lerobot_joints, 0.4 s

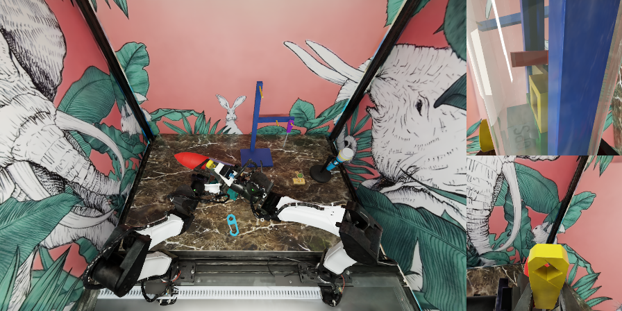R joints 57 94 60 42 -1 -20, 282 129 333, 53 83 14, 76 -55 34, 23. L joints -22 74 21 58 -6 101, 357 165 231, 95 -31 7, 12 14 -98, 71. Camera -106 52 886, 62 0 -78, 0 -100 0
{"right_j1.pos": 57.5, "right_j2.pos": 93.7, "right_j3.pos": 60.1, "right_j4.pos": 42.2, "right_j5.pos": -0.7, "right_j6.pos": -20.3, "right_grip.pos": 24, "left_j1.pos": -22.4, "left_j2.pos": 74.4, "left_j3.pos": 21.0, "left_j4.pos": 58.3, "left_j5.pos": -6.4, "left_j6.pos": 100.8, "left_grip.pos": 76}

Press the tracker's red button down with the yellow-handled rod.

{"right_j1.pos": 56.8, "right_j2.pos": 94.7, "right_j3.pos": 60.5, "right_j4.pos": 43.4, "right_j5.pos": 3.3, "right_j6.pos": -21.4, "right_grip.pos": 0, "left_j1.pos": -22.1, "left_j2.pos": 74.4, "left_j3.pos": 21.0, "left_j4.pos": 57.9, "left_j5.pos": -5.4, "left_j6.pos": 100.9, "left_grip.pos": 32}
